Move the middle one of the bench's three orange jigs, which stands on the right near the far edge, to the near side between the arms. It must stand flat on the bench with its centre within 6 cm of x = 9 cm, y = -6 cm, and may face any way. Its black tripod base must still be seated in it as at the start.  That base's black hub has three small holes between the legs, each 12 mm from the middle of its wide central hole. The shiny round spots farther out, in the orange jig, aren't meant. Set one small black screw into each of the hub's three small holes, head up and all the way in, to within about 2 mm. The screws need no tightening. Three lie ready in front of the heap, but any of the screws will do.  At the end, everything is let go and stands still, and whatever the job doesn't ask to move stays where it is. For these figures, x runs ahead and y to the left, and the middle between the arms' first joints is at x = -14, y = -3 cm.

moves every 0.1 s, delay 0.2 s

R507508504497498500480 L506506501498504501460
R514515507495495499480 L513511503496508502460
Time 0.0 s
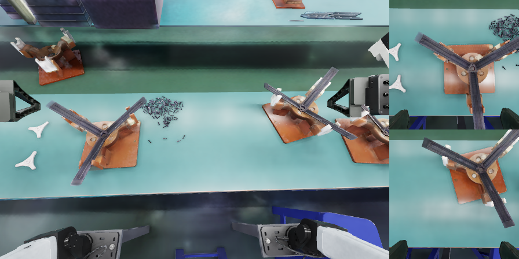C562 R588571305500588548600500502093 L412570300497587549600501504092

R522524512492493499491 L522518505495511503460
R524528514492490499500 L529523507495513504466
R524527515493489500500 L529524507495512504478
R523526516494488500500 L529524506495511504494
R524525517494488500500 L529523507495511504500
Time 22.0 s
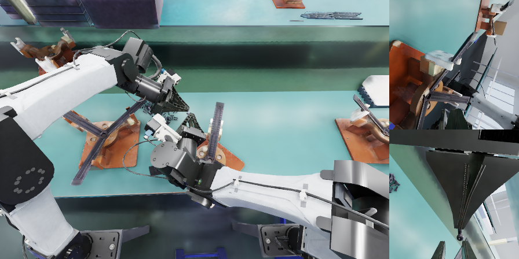C562 R500603317509513599544411508019 L500602321586548484550414507002

R497497501
R498498500
hold
hold
hold
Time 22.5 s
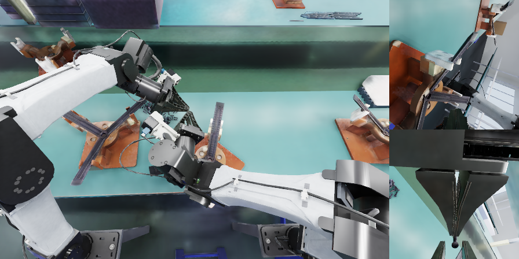C562 R499601318508512599546412507019 L500602321586548484550414507002

hold
R500500500500500500481
R500500500500500500481
R500500500500500500495
R500500500500500500495
R500500500500500500495
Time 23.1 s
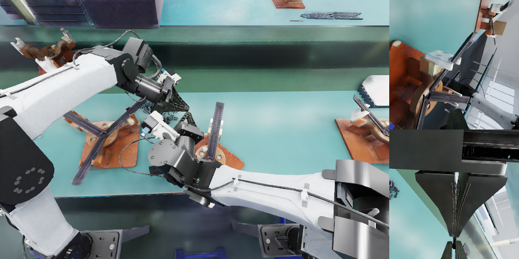C562 R499601318508512599547412507005 L500602321586548484550414507002

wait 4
L500501500500500501518
L500501500500500501518
L500500500500500501512
hold
hold
hold
R499499495 L501501504
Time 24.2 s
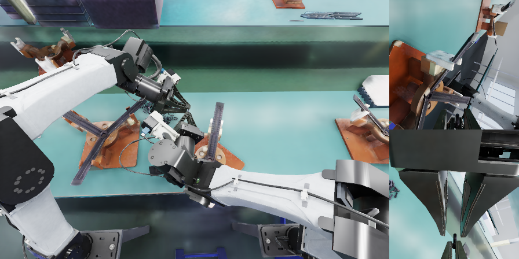C562 R499601318508512599547412507005 L500602321586549484551414507018

R498498490 L502502509
R500500487496499502495 L500503512503503502500
R503501484492499504495 L498504513506506504500
R506497480487499512495 L496506515513511506500
R506489478485498521495 L494508517519514508500
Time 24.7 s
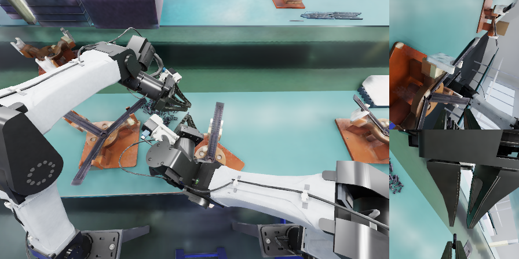C562 R499605316509517598541409512005 L500602323584551482553415509018

R505486477484499528495 L493511516523516509500
R504491476482499529495 L492514514524517510500
R504497476480498527495 L491515511524518511500
R504500475479497525495 L492517510523518511500
R505501475478497522495 L492517508523519511500
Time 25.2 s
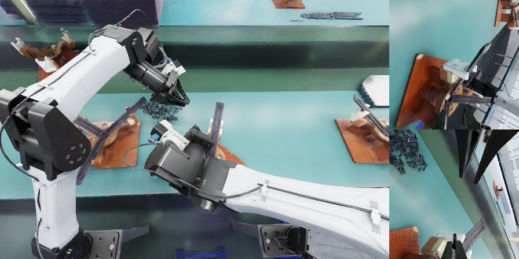C562 R505607308505541591549419534005 L498605328575563479562423485018

R507503474477497519495 L492517506522519511500
R509506474477497518495 L493517503521520511500
R511508475476497517495 L495517501520521511500
R513511474475497515495 L496517500519522511500
R516517471474496513495 L496517500518523511500
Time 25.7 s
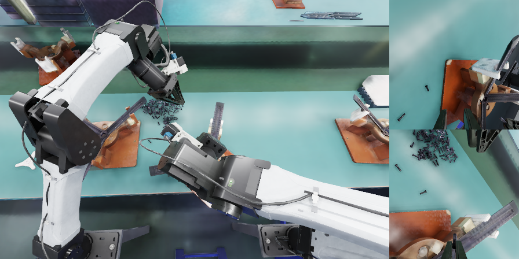C562 R507608299490565576563445555005 L494610332561577484565439454018

R515521470474495512495 L495516499517523511500
R515522468474494512495 L495515499517524511500
R514523470475494511495 L495514499516523510500
R512523471477494509495 L495513498513521509500
R510521474480495507495 L496512496510518509500
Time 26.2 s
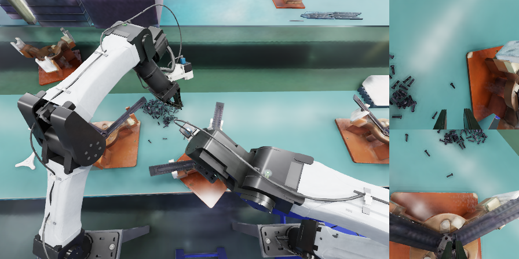C562 R512612292475581553568476569005 L491616333547587487556460428018

R508516478486496505495 L498510496507513506500
R507514482489497504495 L498510495506514507500
R507513485491497503495 L497510495506515507500
R508513488491498503495 L497509495507516508500
R506510490494498502495 L497510495508519509500
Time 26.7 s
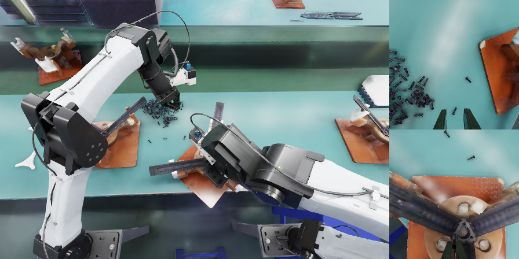C562 R514618287467587536567495574005 L489618334537592491545473415018

R505507491496498501495 L496511495509521511500
R505505492 L497509494507517509500
R506505493 L496509494507517511500
R506505494 L495508495509518512500
R506505494 L497504495508515510500
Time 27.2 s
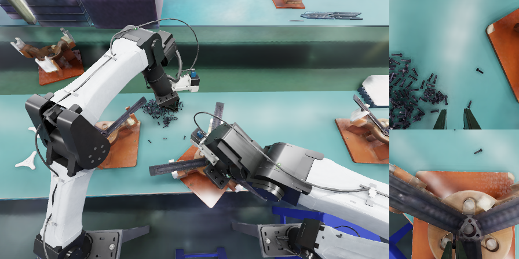C562 R514620285465588531566500575005 L488620334528596494531485406018

R505503496 L498500494505510506500
R503500498 L499494496504506503500
R502500499 L499492496503504501500
L501492496502503501500
L501491495502502500500
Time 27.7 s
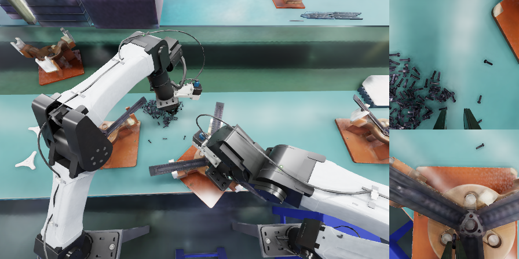C562 R515621284465589530566501575005 L486624334517598496519493402018

L502491496
L502491497
L502492499
L501496499
hold
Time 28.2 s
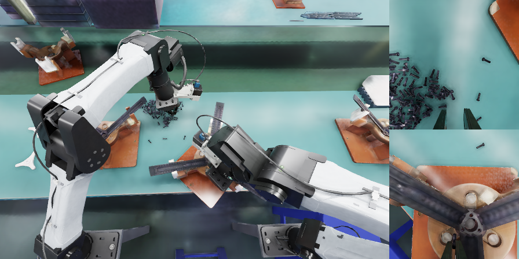C562 R515621284465589529566501575005 L486623333516599497517494402018

hold
hold
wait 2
R502503502
R504506504
R504507504
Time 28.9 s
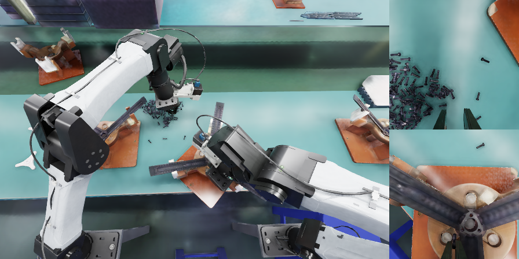C562 R516621284465589529566501575005 L486622332517599498516495401018

R502506504
R500506503
R499507502
R498508501
R498506500
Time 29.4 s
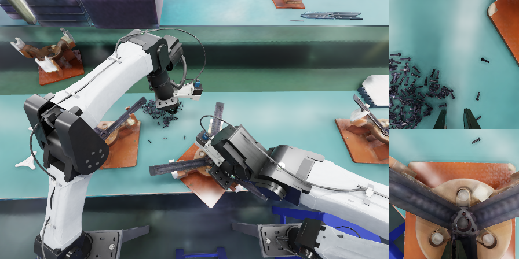C562 R518624285465589530566501575005 L486622332517599498516495401018

R499505500
R499504500
R499504500
R499504500
R499504500
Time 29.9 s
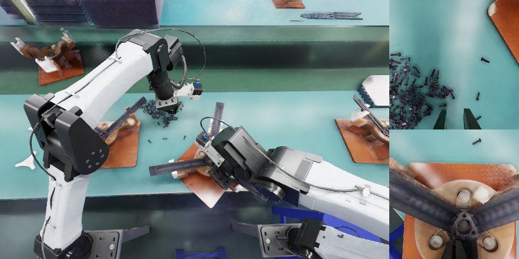C562 R517624285464588530566501575005 L486622332517599498516495401018

R499504500
R500504499
R500503499
R500503499
R500502499
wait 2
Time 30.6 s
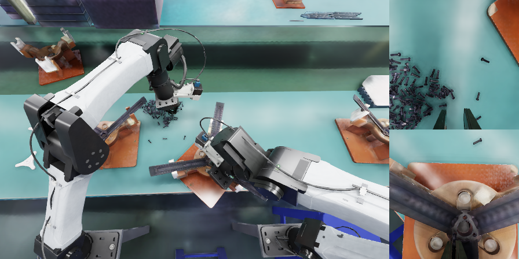C562 R517625286464588530566501575005 L486622332517599498516495401018

hold
R501501499
R501502499
R501502499
R502502498
R503502498499500498495
R503502497497500497495
R502502498493500492495
R500500500489500488495
R499501501487500485495
R498501502486500485495
R498501502486500486495
R497501503487500486495
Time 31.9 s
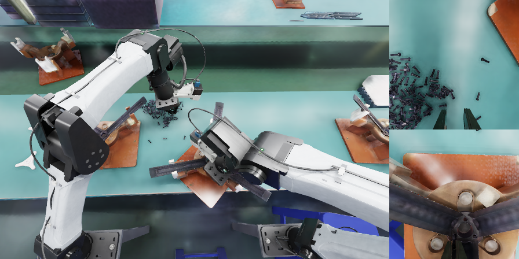C562 R517626286477595519566501575005 L486622332517599498516495401018

R497501503491500491495
R497502504496500497495
R497502503
R498502502
R499502501
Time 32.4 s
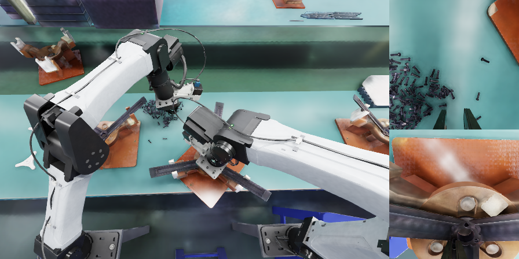C562 R516627286491599506566501575005 L486622332517599498516495401018

R499502501
R499502501
R499502501
R499502501
R499502501
R499502501499500499514
R499502501499500499508
R500502502499500499505
R501501502
R502501502
R501501502
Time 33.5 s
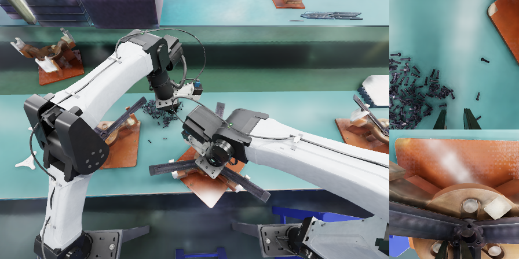C562 R516627286491599505566502575014 L486622332517599498516495401018

R501501502
R501495502
R501489502
R499484505505501499500 L500502498500503503500
R498479507511501499500 L501503495500506507500
R493474511518500499500 L494509484501510510500
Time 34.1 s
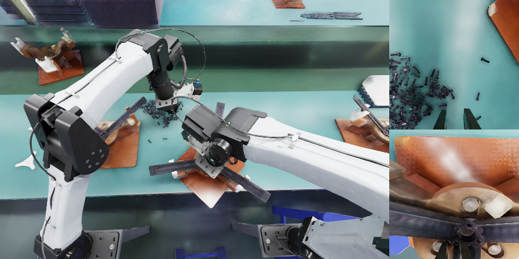C562 R516626286492600504566502575014 L486622332517599498516495401018

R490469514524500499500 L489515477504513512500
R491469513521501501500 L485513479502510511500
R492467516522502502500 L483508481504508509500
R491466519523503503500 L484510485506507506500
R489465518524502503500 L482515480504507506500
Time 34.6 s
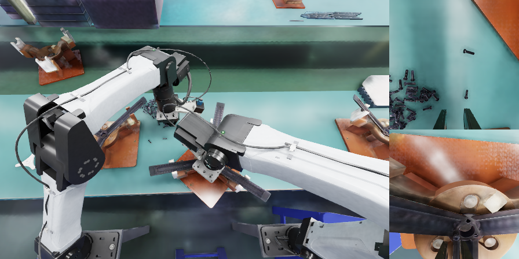C562 R516625286500599515563488577014 L484630324505600494504494400018

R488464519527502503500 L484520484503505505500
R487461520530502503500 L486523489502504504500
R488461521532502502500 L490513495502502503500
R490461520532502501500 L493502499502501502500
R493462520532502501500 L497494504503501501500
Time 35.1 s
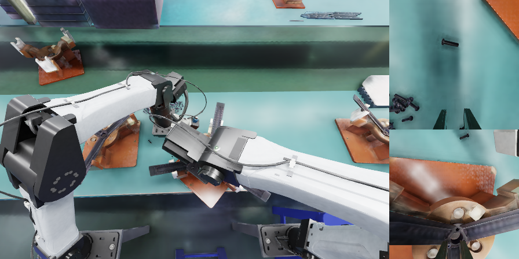C562 R512621290502592538560468574014 L479640317500600496498496400018

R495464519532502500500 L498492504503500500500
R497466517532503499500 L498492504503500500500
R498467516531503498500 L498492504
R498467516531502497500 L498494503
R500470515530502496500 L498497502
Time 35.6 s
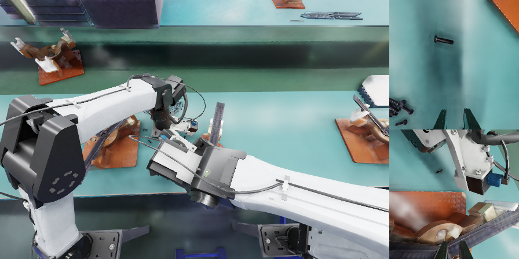C562 R506614295502575566558445560014 L479640316499600497497497400018

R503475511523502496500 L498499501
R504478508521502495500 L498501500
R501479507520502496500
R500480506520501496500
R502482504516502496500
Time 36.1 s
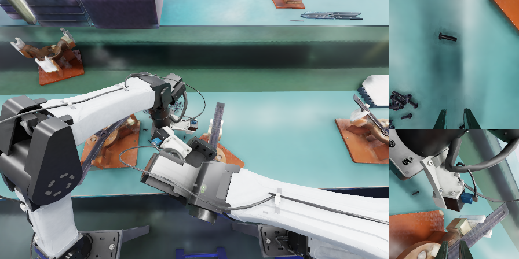C562 R504608300503554584556430543014 L478639317499600499497499400018

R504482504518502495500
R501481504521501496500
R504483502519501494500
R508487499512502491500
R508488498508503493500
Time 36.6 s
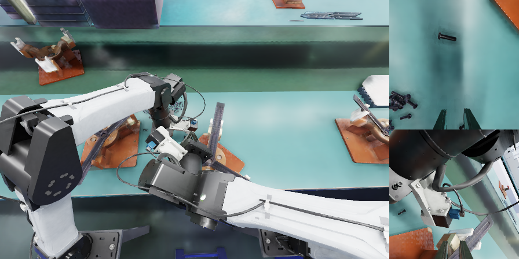C562 R501605303501536593556423529014 L478639317499600499497499400018

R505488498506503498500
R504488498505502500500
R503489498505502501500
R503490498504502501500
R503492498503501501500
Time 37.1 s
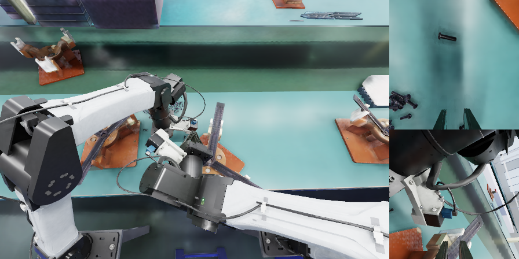C562 R502604303505530595550417524014 L478639317499600499497499400018

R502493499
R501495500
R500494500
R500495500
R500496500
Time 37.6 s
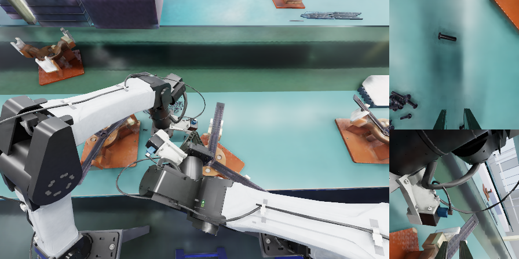C562 R503603302506527596549416521014 L478639317499600499497499400019

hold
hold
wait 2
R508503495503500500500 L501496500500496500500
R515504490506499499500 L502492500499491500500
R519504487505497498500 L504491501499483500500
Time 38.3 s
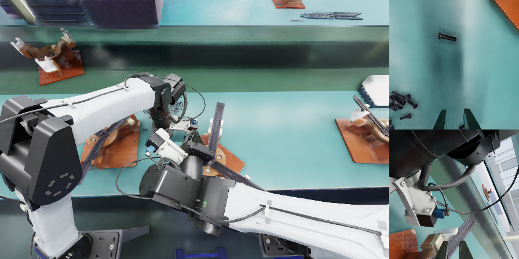C562 R503602302505526596551417520014 L478639317499600499497499400019

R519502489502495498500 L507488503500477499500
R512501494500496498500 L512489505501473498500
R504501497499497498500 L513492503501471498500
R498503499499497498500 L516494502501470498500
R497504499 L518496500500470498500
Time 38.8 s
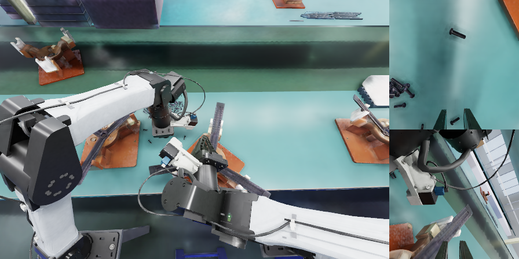C562 R510602298501521598553417517014 L478637316499600498518498402019

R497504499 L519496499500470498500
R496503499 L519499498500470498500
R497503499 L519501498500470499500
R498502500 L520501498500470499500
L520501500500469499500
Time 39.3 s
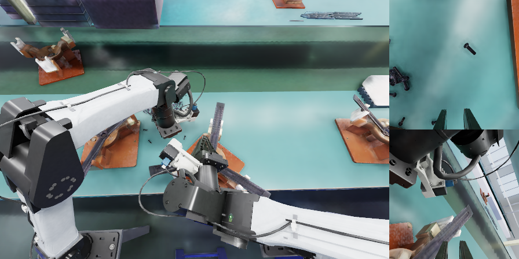C562 R510603298500521598552416518014 L482636316500600499550499413019

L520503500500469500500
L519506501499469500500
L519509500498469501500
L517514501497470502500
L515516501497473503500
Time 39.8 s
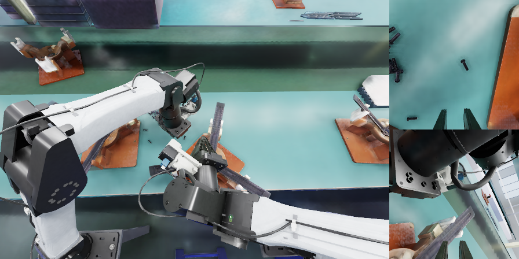C562 R509603298499522597551416520014 L489633315503600502577500436019

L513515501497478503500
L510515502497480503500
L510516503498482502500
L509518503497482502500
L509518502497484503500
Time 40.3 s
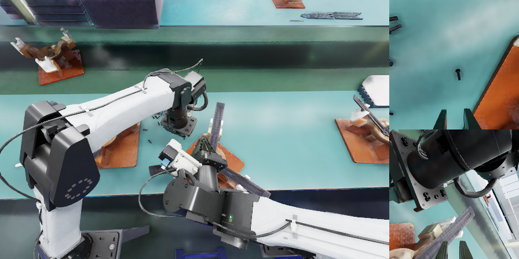C562 R509603298499522597551416520014 L493634316502600501592499460019

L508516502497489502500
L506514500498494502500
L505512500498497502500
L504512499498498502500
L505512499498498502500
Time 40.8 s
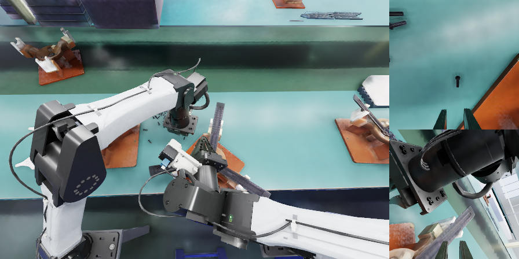C562 R509603298499522597551416520014 L494636316501600501596499473019

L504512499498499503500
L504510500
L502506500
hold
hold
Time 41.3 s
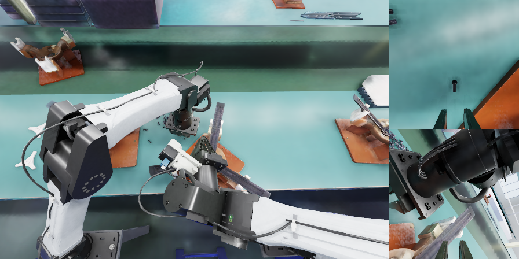C562 R509603298499522597551416520014 L495639316500600499597500475019

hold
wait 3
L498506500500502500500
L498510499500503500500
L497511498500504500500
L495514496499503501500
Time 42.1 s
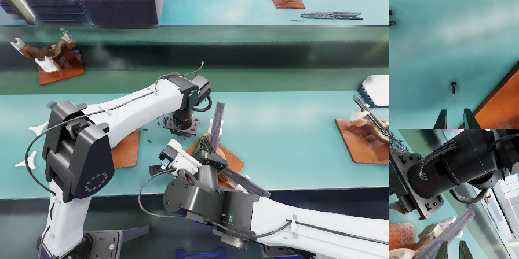C562 R509603298499522597551416520014 L496639317500600499597500475019

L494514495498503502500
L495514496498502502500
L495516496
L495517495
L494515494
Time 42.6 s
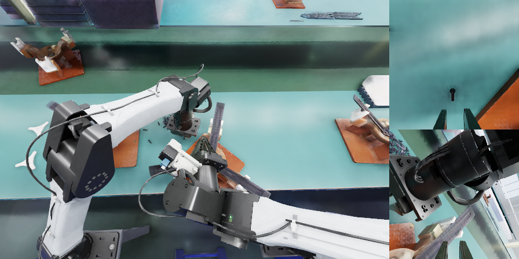C562 R509603298499522597551416520014 L496642317500600500596500473019

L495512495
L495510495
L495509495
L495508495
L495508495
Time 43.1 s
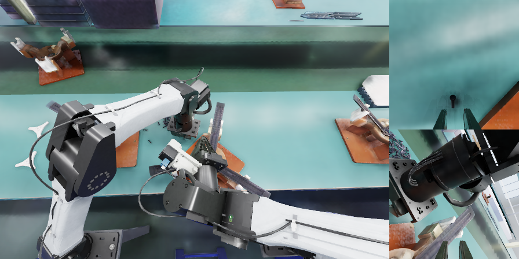C562 R509603298499522597551416520014 L496644317500600500596500473019

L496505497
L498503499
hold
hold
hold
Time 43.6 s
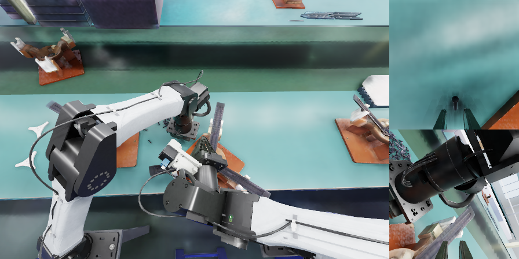C562 R509603298499522597551416520014 L495646316499600498596501472019

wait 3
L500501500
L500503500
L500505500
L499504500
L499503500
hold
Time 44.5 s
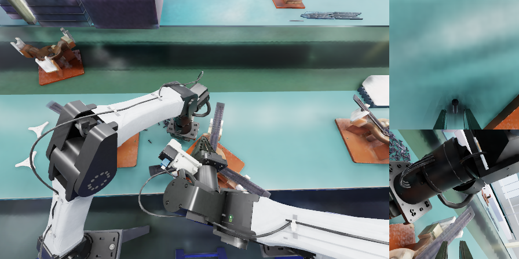C562 R509603298499522597551416520014 L495646316499600499596501472019

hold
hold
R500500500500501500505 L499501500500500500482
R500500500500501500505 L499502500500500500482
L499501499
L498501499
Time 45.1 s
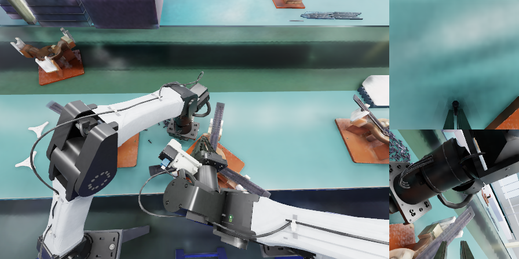C562 R509603298499522598551416520015 L495647316499600499596500472005

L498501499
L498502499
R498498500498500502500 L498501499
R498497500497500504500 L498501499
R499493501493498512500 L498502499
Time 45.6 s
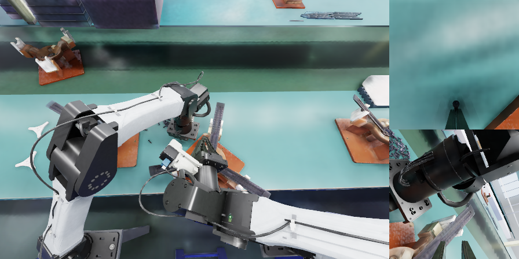C562 R510604298500523597550416520018 L495647316500600499596500472002

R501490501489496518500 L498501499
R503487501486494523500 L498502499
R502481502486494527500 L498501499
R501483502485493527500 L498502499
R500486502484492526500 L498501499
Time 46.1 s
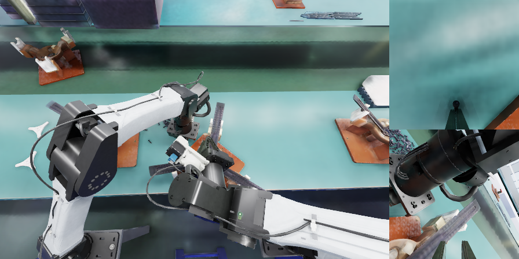C562 R513603298496532595558424528018 L495647316500600499596500472002

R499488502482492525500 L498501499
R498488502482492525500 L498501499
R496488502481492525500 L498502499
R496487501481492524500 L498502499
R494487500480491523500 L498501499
